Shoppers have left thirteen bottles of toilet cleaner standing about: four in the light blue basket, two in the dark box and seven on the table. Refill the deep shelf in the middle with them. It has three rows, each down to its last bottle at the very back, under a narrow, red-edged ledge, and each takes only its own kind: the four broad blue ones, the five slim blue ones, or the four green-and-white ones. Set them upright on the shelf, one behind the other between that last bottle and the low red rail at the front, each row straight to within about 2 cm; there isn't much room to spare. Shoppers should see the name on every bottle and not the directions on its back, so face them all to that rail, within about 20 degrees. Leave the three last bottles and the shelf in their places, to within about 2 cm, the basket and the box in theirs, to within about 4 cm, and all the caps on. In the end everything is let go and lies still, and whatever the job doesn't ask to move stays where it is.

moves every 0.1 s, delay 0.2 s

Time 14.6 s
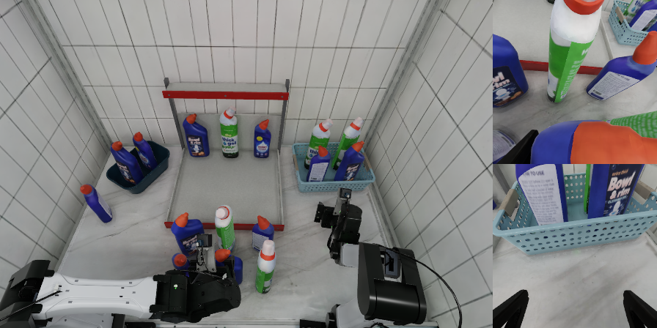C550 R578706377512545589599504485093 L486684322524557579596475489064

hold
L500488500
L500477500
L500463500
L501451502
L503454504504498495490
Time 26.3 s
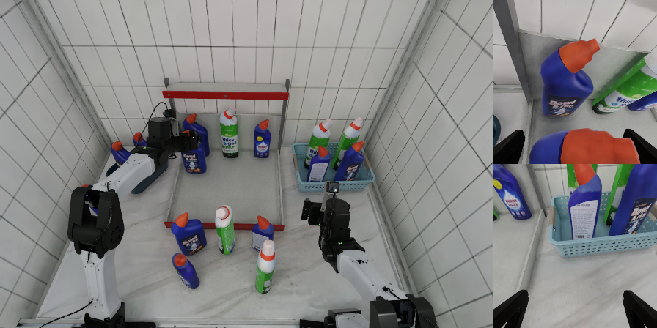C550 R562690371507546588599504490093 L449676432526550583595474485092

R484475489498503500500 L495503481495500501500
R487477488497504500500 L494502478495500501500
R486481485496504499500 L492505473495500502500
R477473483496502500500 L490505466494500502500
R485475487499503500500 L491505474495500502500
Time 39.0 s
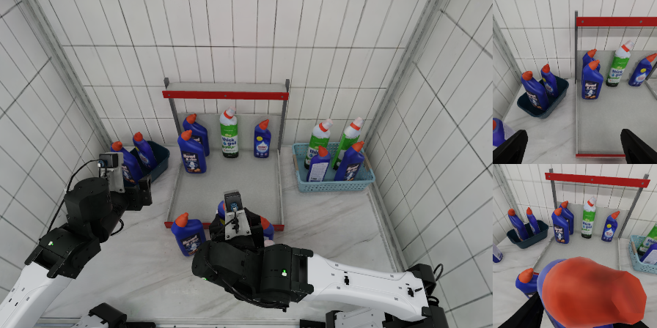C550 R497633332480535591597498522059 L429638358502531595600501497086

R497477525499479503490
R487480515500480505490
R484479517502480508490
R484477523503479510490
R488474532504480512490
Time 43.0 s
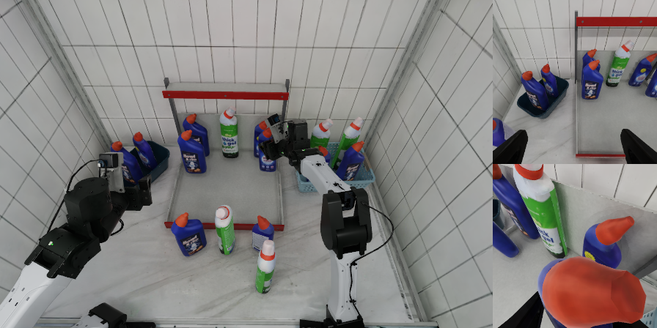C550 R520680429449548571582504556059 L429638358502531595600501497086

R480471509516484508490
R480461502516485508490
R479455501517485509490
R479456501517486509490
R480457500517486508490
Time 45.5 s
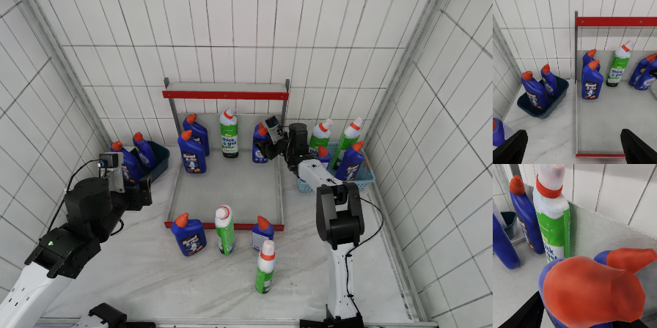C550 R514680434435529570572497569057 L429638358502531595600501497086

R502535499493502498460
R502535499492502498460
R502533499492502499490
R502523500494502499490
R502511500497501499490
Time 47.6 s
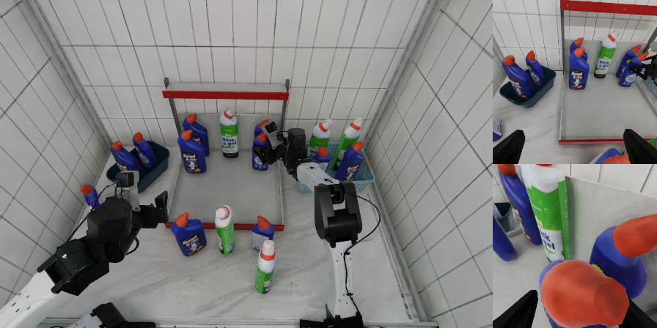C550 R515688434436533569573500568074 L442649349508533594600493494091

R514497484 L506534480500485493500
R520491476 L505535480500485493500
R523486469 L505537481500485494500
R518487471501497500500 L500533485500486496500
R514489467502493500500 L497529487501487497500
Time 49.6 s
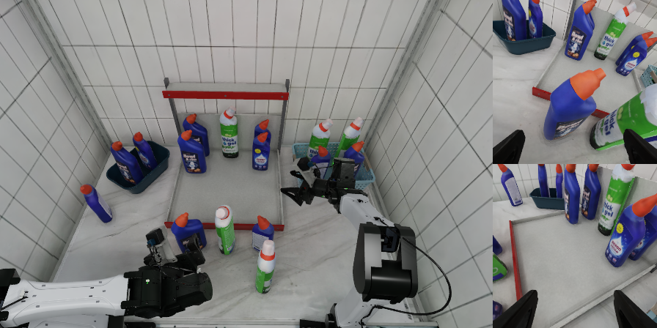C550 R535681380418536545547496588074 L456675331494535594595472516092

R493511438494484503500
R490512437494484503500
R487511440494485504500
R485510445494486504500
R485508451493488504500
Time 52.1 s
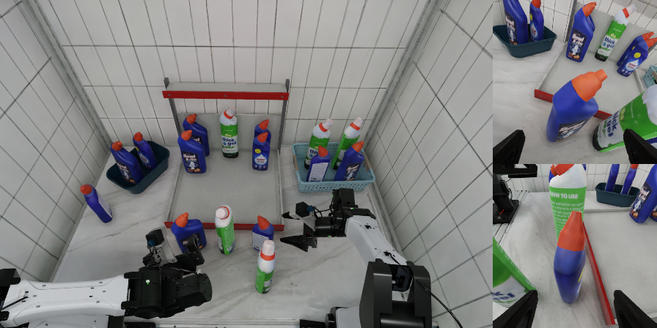C550 R528685343408537516517499599074 L456675331494534594595473516092

hold
hold
R500502501
hold
hold
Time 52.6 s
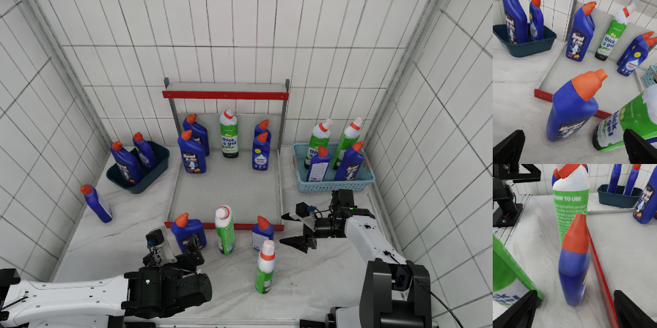C550 R528685343408536515516501599074 L456676331494534594595473516092

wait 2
L499505512
L499511524
L499513531
L506509532502502499500
L512505529502504498500
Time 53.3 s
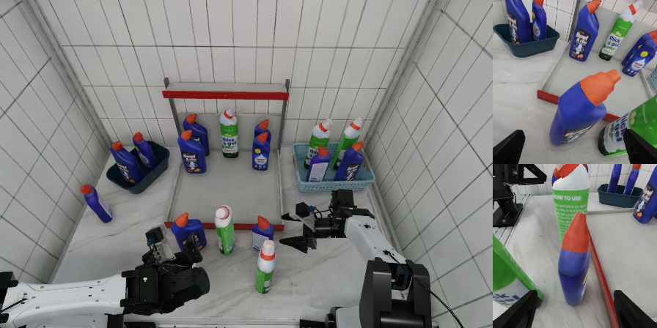C550 R528685343408536515516501599074 L452680336490535593595476519092

L512502527502504497500
L512501524502504497500
L511502521502504498500
L510500514502503498496
L508498509502503498500
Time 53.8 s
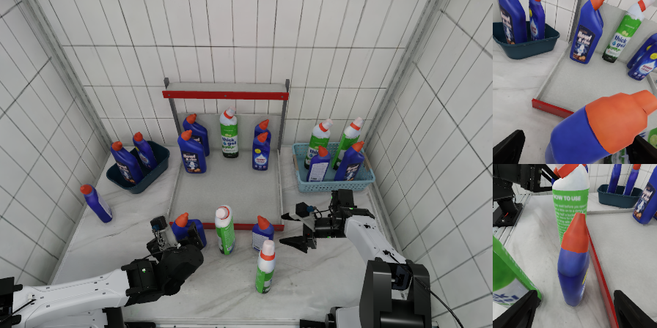C550 R528685343408536515516500599074 L453684346492535593595475518092

L507496505501502498500
L504498504
L503498503
L503498503
L503498503501500499494
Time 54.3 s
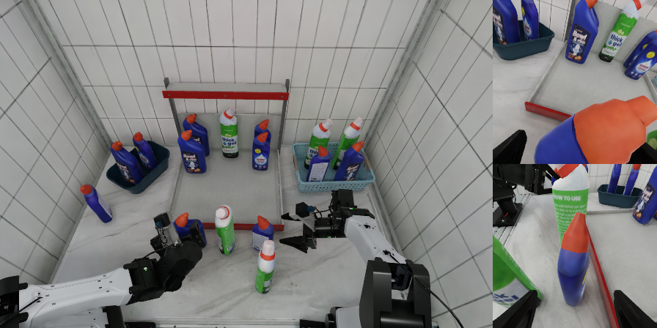C550 R528685343408536515516500599074 L455684347494534594595474515088

L502498503501500499494
L501498502
L501498501
hold
hold
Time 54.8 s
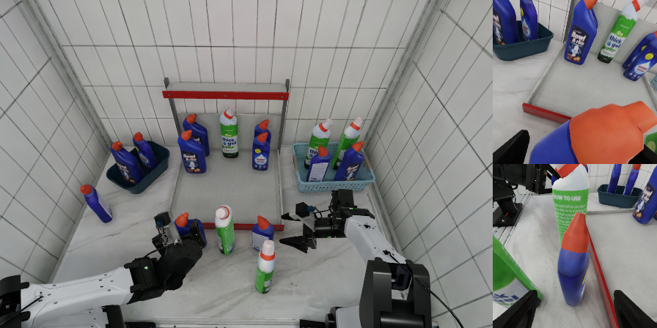C550 R528685343408536515516500599074 L455683348494534594595473515083

L500499500500500500494
L500499500500500500494
hold
hold
hold
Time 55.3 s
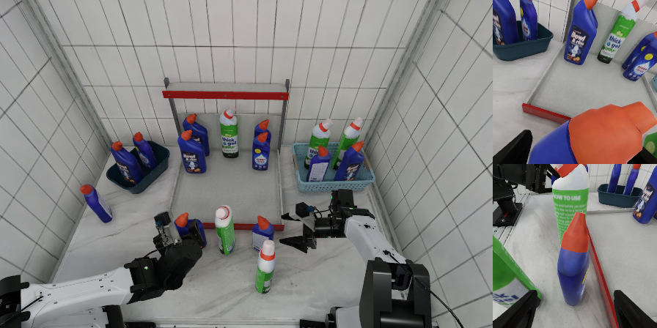C550 R528685343408536515516500599074 L455683348494534594595473515078

hold
L500499500500500500460
L500499500500500500460
L501499500500500500460
L501499500500500500460
L500499500500500500460
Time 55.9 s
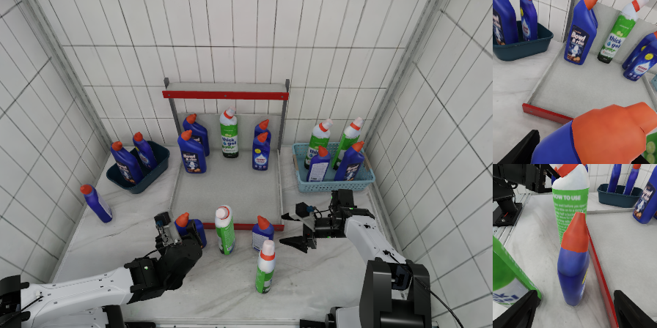C550 R528685343408536515516500599074 L455683348494534594595474515064

L500488500
L500476500
L500464500
L499451500503499497490
L499453502505497495490
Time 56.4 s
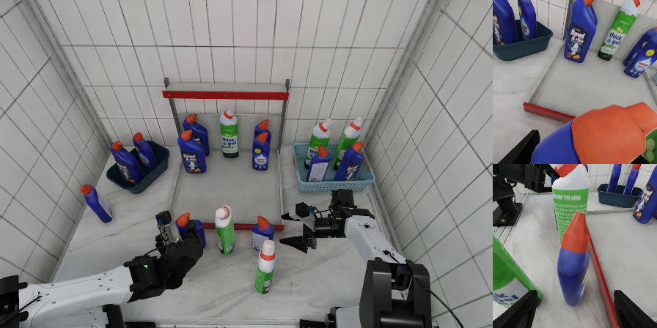C550 R528685343408536515516500599074 L455683347495538592597479514064

L499459504508496492490
L499470504508496492490
L498476503508496492490
L499475504509496492490
L500473505509496491490
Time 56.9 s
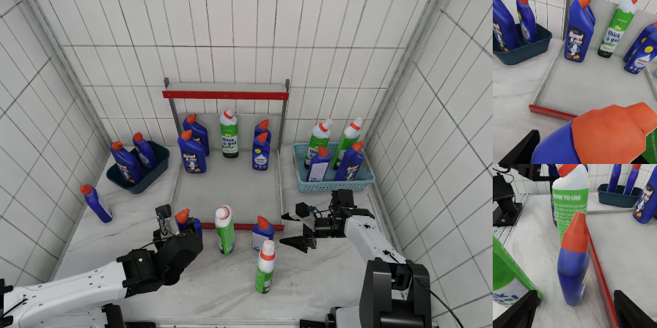C550 R528685343408536515516500599074 L455678346495541591598482514064

L500474505509496491490
L500477505508496492490
L500481504507496494490
L500488503505497496490
L500494502503498498490
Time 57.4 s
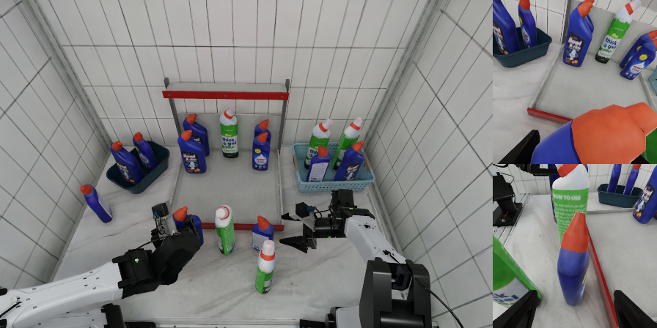C550 R528685343408536515516500599074 L455672347495536593596476514064

hold
hold
L501502499
L501502499
L500502500
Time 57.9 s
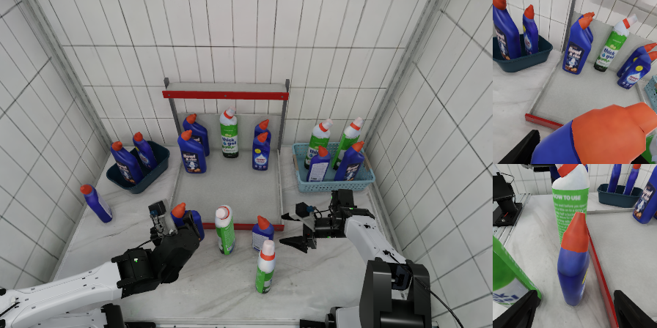C550 R528685343408536515516500599074 L455670348494533594595474516064

L500502500
L500503500
L501502499
L500502500
L500502500
R489505501500501500500 L499488505499504500490
R477511502500502500500 L498475510498508500490
R479508503 L499474510499508500490
R483501511503504500500 L500471518499512500490
R485497518506505501500 L503476525498517501490
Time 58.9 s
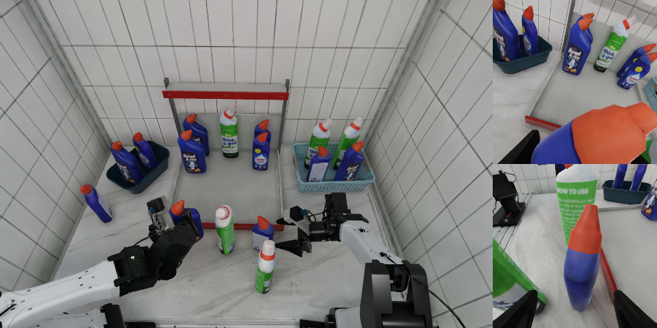C550 R522690339408537510514506599074 L453665350495533594595472515064

R485499515505505501500 L505481528498518501490
R484500513505504501500 L510482533500521500490
R486497515506504501500 L517482537502524498490
R488496515506504501500 L519482539503525497490
R489497513505503500500 L521485542504525497490
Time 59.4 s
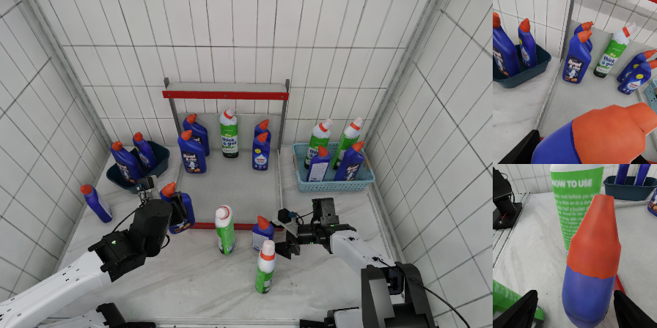C550 R515693341408537513516505599074 L447661361502538593597476508063

R490499512504503500500 L524484543505526496490
R491499511504503500500 L524482544507526495490
R494499510504503501500 L523480546509526495490
R498497509504502501500 L523478546511525494490
R499495509504502501500 L523475546512525494490
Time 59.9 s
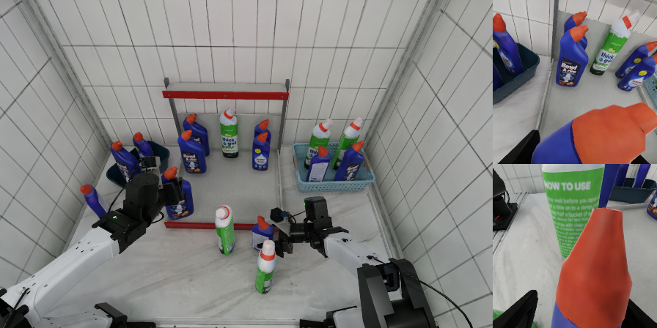C550 R511694343408537515517504598074 L445666378514544589597477496063

R500495507504502500495 L522474546512525494490
R500495507504502500495 L521473546512525494490
R500495507504501501500 L519473544513524494490
R500495505503501501495 L519475543513525494490
R500496504502500501495 L519477543513525495490
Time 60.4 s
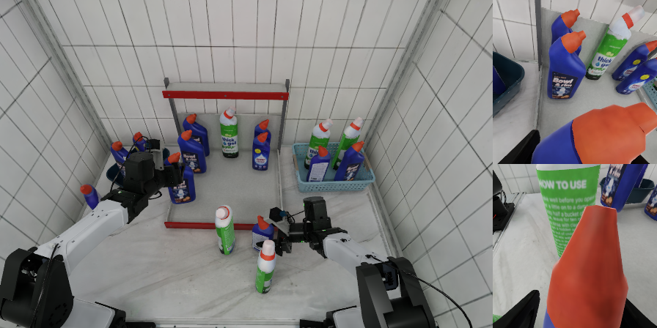C550 R511694344408537516519503598070 L445669396527544585595475483063

R500497502 L519477536512523495490
R500498502 L519482530512522495490
R500498501 L519488525512521495490
R500498501501500500460 L519485516512519495490
R500498501500500500460 L518481508511516496490
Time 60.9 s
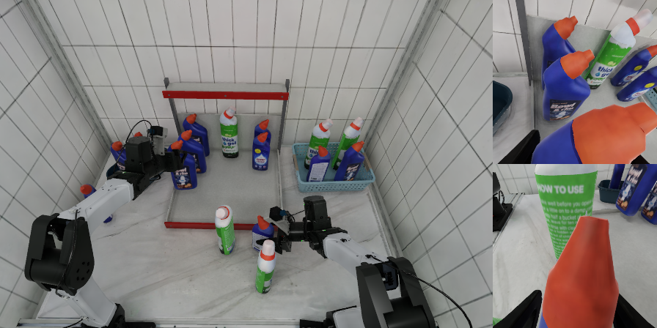C550 R511693345408536517519502598066 L444672411538543582592473471063

R500499501500500500460 L518474501511515496490
R500499501500500500461 L518469500512514495490
R500499501500500500461 L517469500512513495490
R500499501500500500461 L516469501511512495490
L515471501510511496490
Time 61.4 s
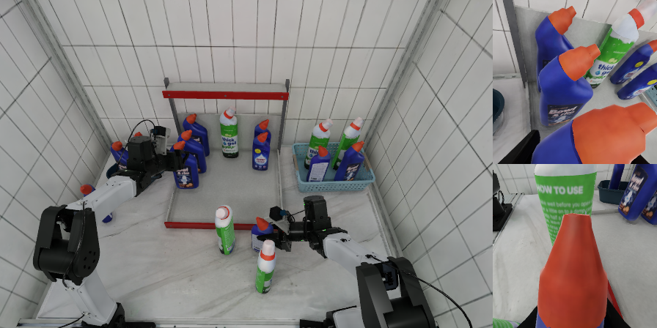C550 R511693345408536517519501598039 L445675413542543580590473467063

L513476500509510496490
L511483498506508497490
L508492496503506497490
R500488500 L506498495500504498490
R500476500 L504499496
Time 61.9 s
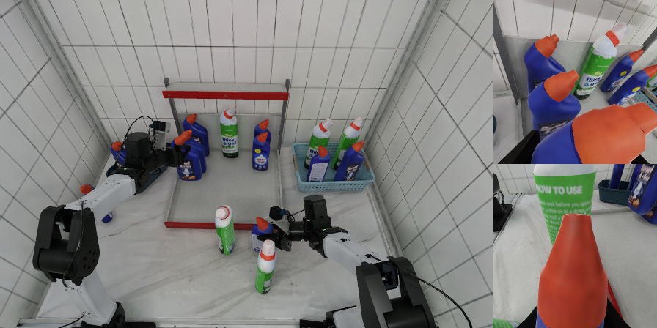C550 R511693345408536517519502598039 L448668414549533580587474458063

R500466499 L501510497
R499459499504499502490 L500518498
R498458499505498503490 L499524499
R498468499505498503490 L498526498
R499478498504498502490 L499530498496499501490
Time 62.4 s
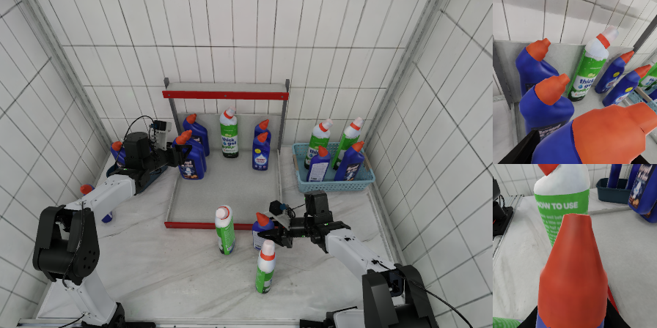C550 R512686346409539517521504598039 L449667414552530580585474455063

R499484497504498503490 L499532499496499501490
R498484498505498503490 L498534500496499501490
R497482500507498503490 L499536500495499501490
R497482500507498503490 L499536499495499501490
R498483501507498503490 L498535499495499501490
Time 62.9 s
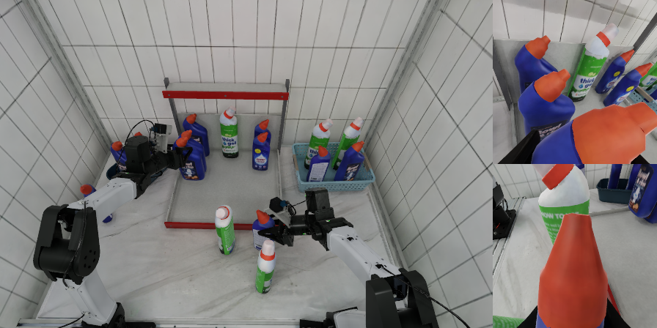C550 R512685345410540516521507598039 L449670414552529580585474454063

R498487501505498503490 L498533498495499501490
R498492500503498503490 L498532499495499501490
R498496499502498502490 L498529498495499501490
R498497499 L498527498495499501490
R499498500 L498526498495499501490
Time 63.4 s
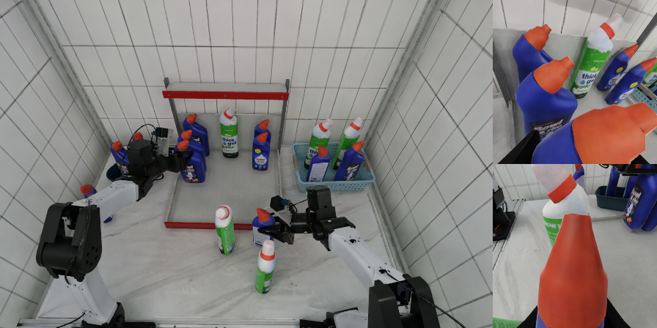C550 R511681345409537518520503598039 L450674414552529580585474454063

L498526498495499501490
L498526498495499501490
L498525498495499501490
L498517498496499501490
L498506500
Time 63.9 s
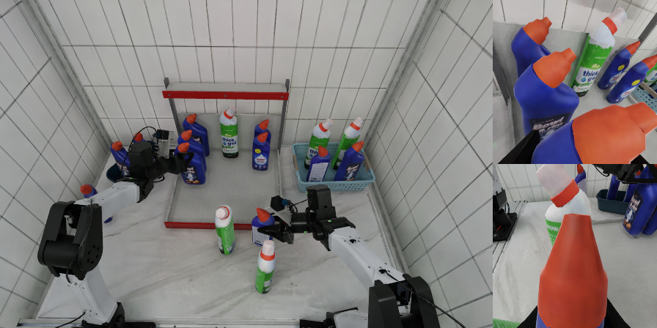C550 R511681345408536517519502598039 L450679413552532579585473455063

L498504500
L498504500
L498504500
L498504500
L498504500
L498504500
L498504500
L498504499
L499504499
L499504499
R510494500499508500490 L499504499498499500530
R519487500499514500490 L499504499498499500530
R529487499499521500490 L499504499498499500525
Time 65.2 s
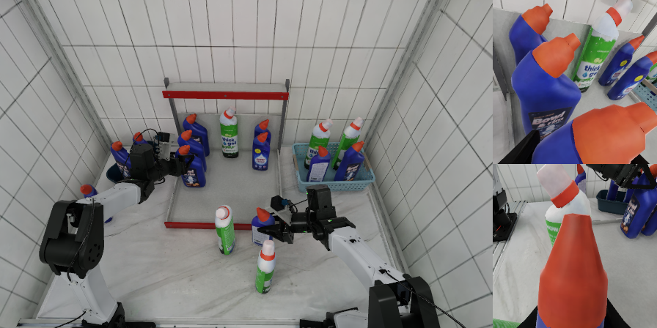C550 R511680345408536517519502598039 L450679414552531579585473454066

R535494499497526500490 L500511496495500500500
R537505501494529499490 L495510486494500500500
R537510505492530499490 L490506477493500500500
R536509509494529499490 L485501465494502501500
R535509511494529500490 L484495459495504501500
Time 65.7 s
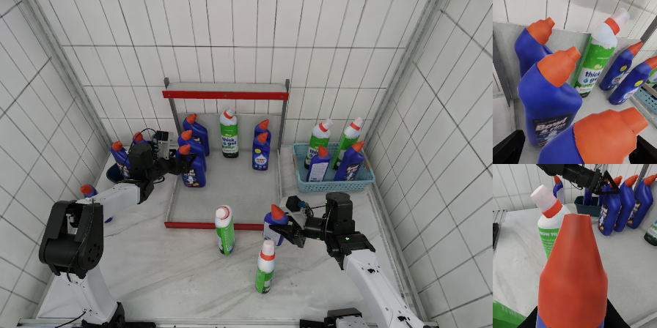C550 R522673344415533542544499590039 L448677413551529581586474455092

R529510510495524500490 L489497463496506501500
R530510513495525500490 L503503461496513502500
R533509515496527500490 L514510459495520504500
R537508519497531500490 L522515456495526505500
R540507522498533500490 L525513455496529505500
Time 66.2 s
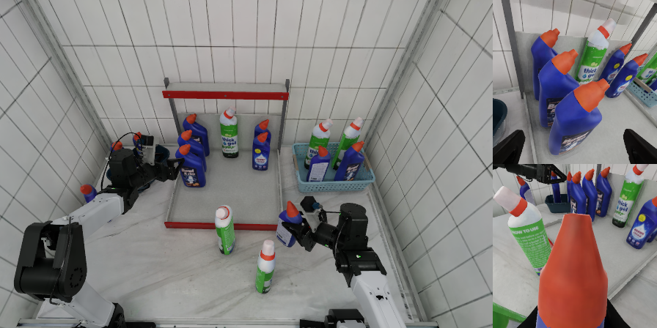C550 R532673346429534561566503575039 L442671401554528579584477450092

R540506526499533500490 L528513456497530505500
R542505530500534500490 L529513455497530504500
R542503533502535500490 L529513455497530504500
R543502535503536500490 L529511454497531504500
R543501536504536500490 L529508454498531503500
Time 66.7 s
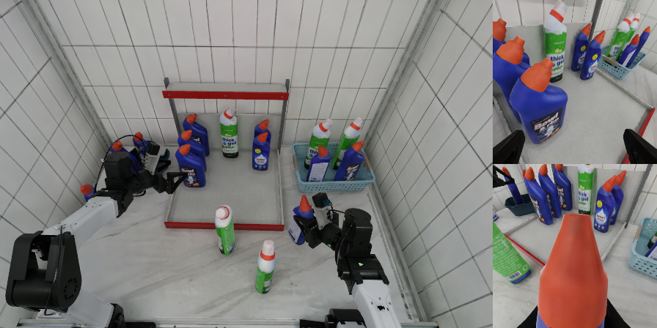C550 R543675352452538579586506550039 L449671388574531560566485427092

R542499536505536500490 L530502455500531502500
R542497536507536500490 L530499455501531501500
R543494536508537500490 L531499454500532501500
R544491536509538500490 L531499453500532500500
R544488536510538500490 L530502453498532500500
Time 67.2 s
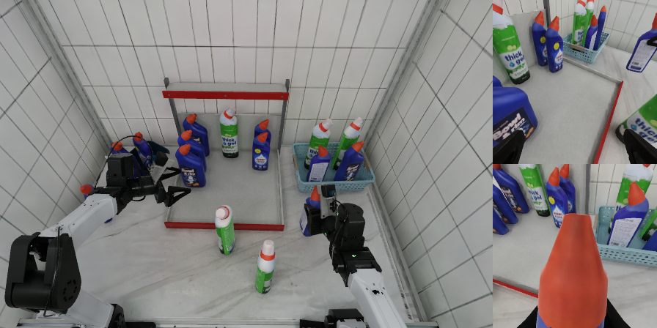C550 R553680363481542589598507518039 L456671376587534537541493409092

R545483537512538500490 L529508453496531500500
R545476537514538499490 L528510452495531500500
R544478536516538499490 L527508450494530499500
R542483534516537499490 L525505449494530498500
R534483523515530499490 L518504458493522497500
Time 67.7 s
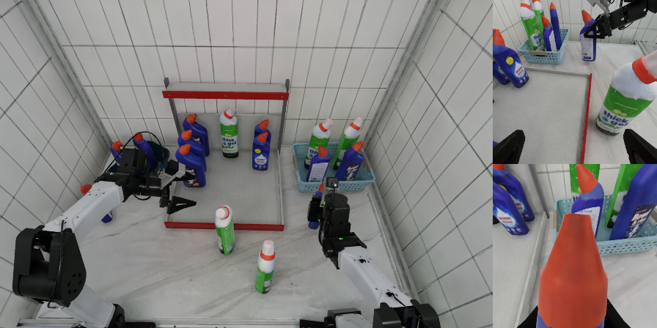C550 R563686375512545588599504485039 L465670365593536508507504400092

R527489512514522499490 L516502461492520497500
R521491505515516499490 L514501463492519497500
R517495503514513499490 L515499466491518497500
R515504500510512499490 L511500471490513497500
R515506497508511499490 L507500476488508497500
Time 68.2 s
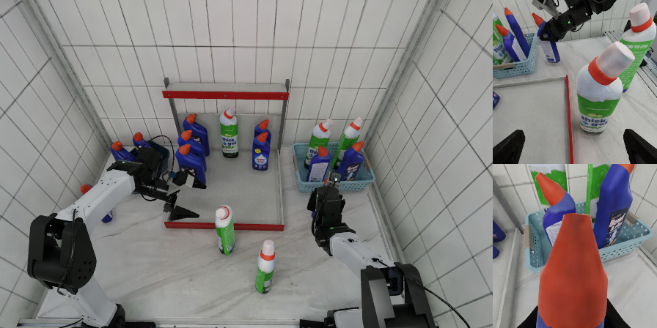C550 R568689382526540588595505469039 L471670357591539488483510402092

R514501498509510499490 L505498481488504496500
R513498498509510499490 L505497485488503496500
R513499497508510499490 L505497486488503496500
R513502496507510498490 L505498486487502497500
R513505494506510498490 L505498488488502497500
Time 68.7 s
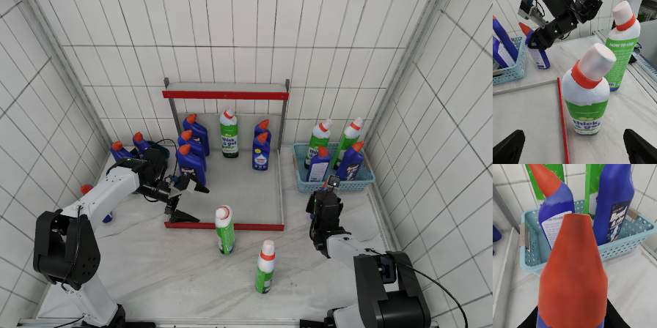C550 R568693383527538588595506468039 L471671353591538483477510403092

R513507494504510498490 L503498491491501499500
R513506492503509498490 L501499494493500499500
R513506491502509498490 L499499497496500500500
R513507490501509498490
R513507491501509498490
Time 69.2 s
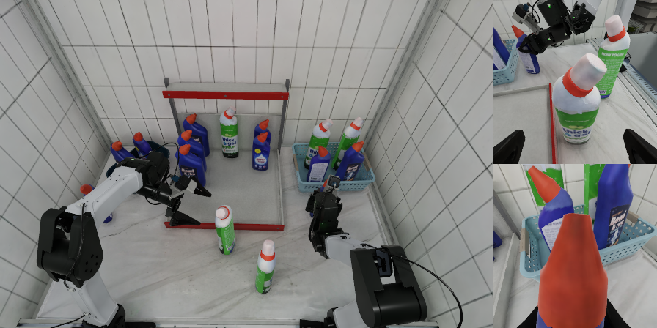C550 R569693383528534590594508468039 L472670351591534478476501403092

R512507491500509498490
R512507491500509498490
R512507491500508498490
R512507492499507498490
R510507494498506498490
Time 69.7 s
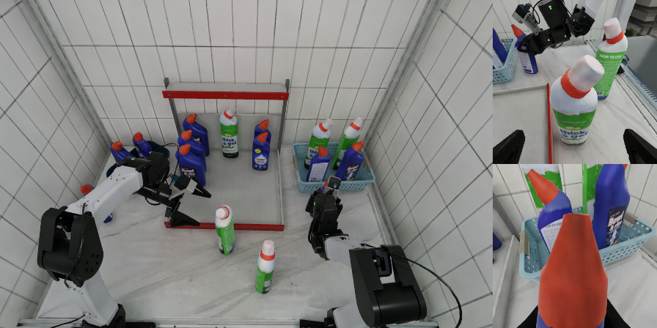C550 R569693383530532590594509466039 L472670350591533477476499403092

R508507495497505498490
R506507496496503498490
R504507496496501499490
R501507497496500499490
R500507498496499499490
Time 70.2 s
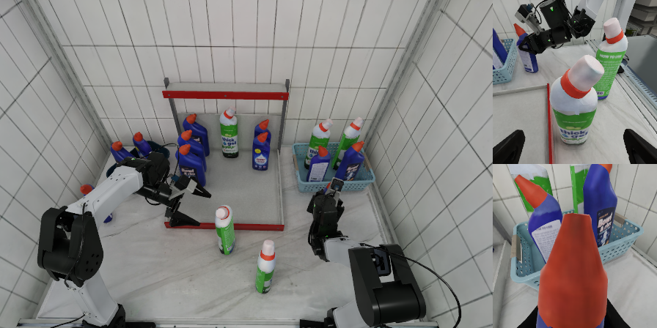C550 R571693382535530589592509461039 L472670350591533477476500403092

R499507498496499499490
R500506498496499499490
R499506498496499499490
R499506498497499499490
R499506498497499499490
R499506498497499499490
R500506498497499499490
R499506498497499499490
R499505498
R499505499
R500504499
R500504499
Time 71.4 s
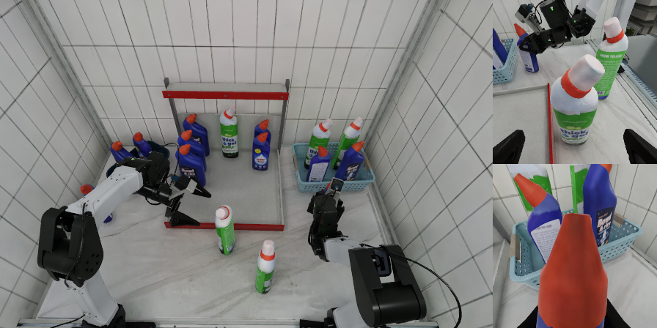C550 R571693382535530589592508461039 L472670350591534477476500403092

R499504499
R499504499
R500504499
R500504499
R500504499
R499504499
R499504499
R500504499
R500503499499500501536 L512506497
R500503499499500501536 L524511495
R499502499499500501531 L531515491
R499482508508500502500 L532512491
R495468504513501503500 L527505496
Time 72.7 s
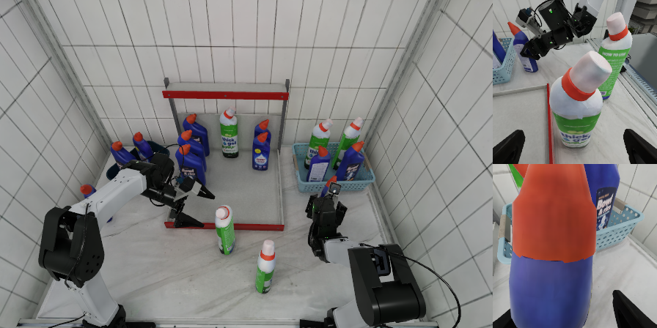C550 R572702378535542584592500461074 L478675349590534475474498404092

R491463495514501503500 L523502500503498499500
R488460481513500502500 L519501500502498499500
R486463470510499502500 L516501499
R492472475508500502500 L510501498
R499478484504495502500 L505499498
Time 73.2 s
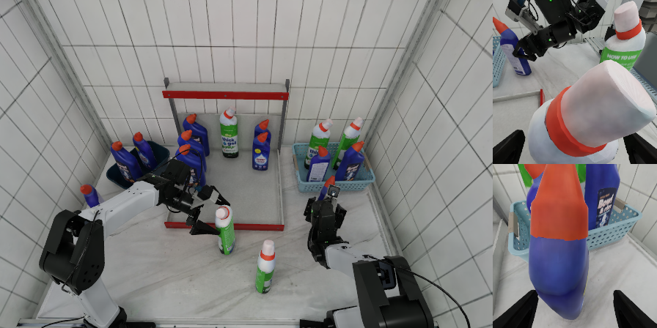C550 R568695372532538587593503464074 L487678347590534475473499404092

R503484491501489502500 L502497499
R504484497499482502518 L500497497501499500496
R502483501499477502518 L500497496
R497485505498473501509 L499497495501499500495
R493481509499470501500 L500497496
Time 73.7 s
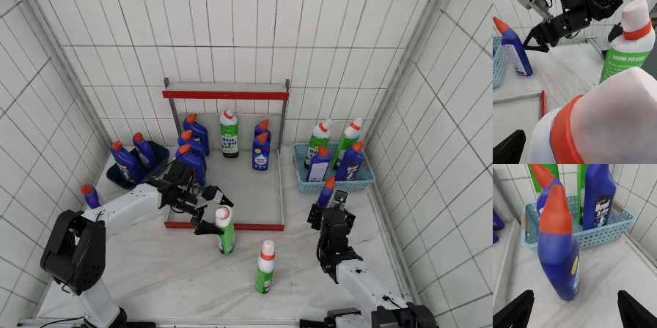C550 R571692366523542588596504473091 L489679348591535476475499403088

R492473512502468500500 L500496498501500499495
R491470512503468499500 L500497500
R491473511503467498500 L500500500500500500460
R491476509502467498500 L500500500500500500460
R493477509502468497500 L500500500500500500460
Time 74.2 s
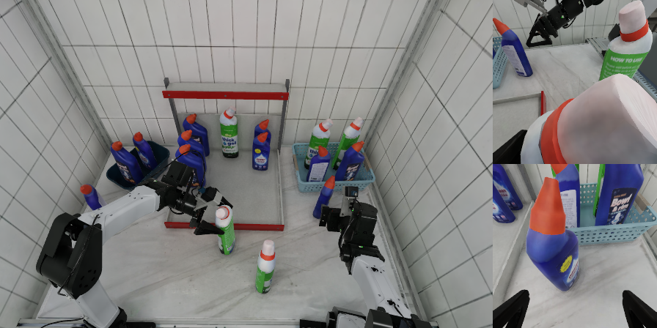C550 R575691367496551586600505502091 L488678346591534477475500403067

R494477508502468497500 L500500500500500500460
R494477507503468496500 L500500500500500500460
R496479506503469496500
R496481505503470496500 L500490500
R496483504503473496500 L500482500
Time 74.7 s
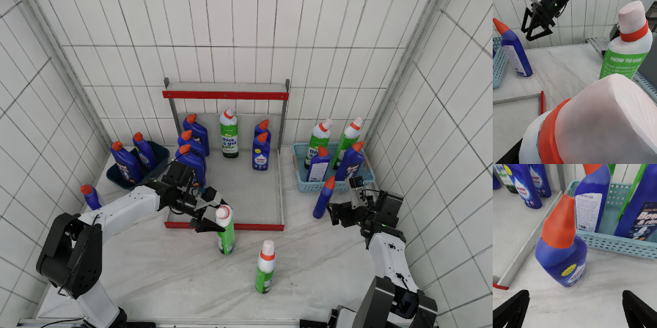C550 R577687369469556577594505534091 L489678346591535477475500403066

R496485502503477497500 L500477500
R495486500504481498500 L500472501
R496487500504485498500 L501468500501501497490
R497488502505488499500 L502465499502501495490
R499488503505490499500 L503462499503502493490
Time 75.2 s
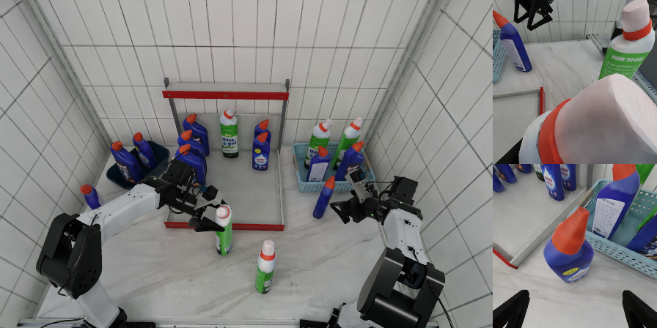C550 R578685370453560565583505556091 L488678347589540477477496403066

R500488505505491499500 L503460499504503492490
R501487505505492499500 L504456500505503491490
R501486506505493499500 L504455500505503490490
R501487506505494500500 L504458499505503490490
R500488506506495500500 L504461498505503490490
